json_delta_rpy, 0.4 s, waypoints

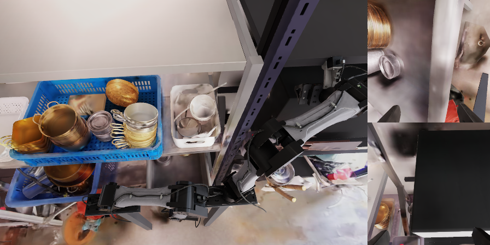R 270 -504 773, 84 -1 -54, -1 -100 1, 92. L 68 -23 176, 57 -7 -82, -82 -7 -57, 65. Camera -175 -36 1307, 53 -3 -85, -7 -100 0

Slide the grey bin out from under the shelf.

{"right": {"position": {"x": 0.0, "y": 0.1, "z": 0.1}}, "left": {"position": {"x": 12.3, "y": -2.1, "z": -34.1}, "rotation": {"roll": -0.1, "pitch": 0.2, "yaw": 0.1}, "grip": 0.70}}
